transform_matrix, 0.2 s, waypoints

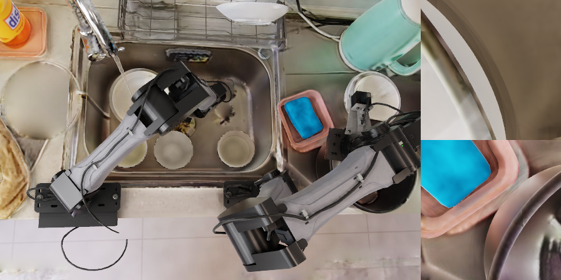R 111 -381 369, 24 -18 -95, -17 -97 14, 48. L 287 21 28, 23 51 -83, -25 -79 -56, 16. Camera -5 5 1049, 18 -12 -98, -2 -99 12
right matrix: 0.954 -0.173 0.245 0.111 -0.130 -0.975 -0.182 -0.381 0.270 0.142 -0.952 0.369; gripper: 0.048
left matrix: 0.940 -0.251 0.232 0.287 -0.337 -0.791 0.511 0.021 0.055 -0.559 -0.828 0.028; gripper: 0.016

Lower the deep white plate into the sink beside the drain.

right matrix: 0.954 -0.174 0.244 0.111 -0.132 -0.975 -0.182 -0.381 0.270 0.141 -0.953 0.369
left matrix: 0.937 -0.274 0.215 0.283 -0.348 -0.737 0.579 0.038 0.000 -0.618 -0.786 0.029; gripper: 0.040
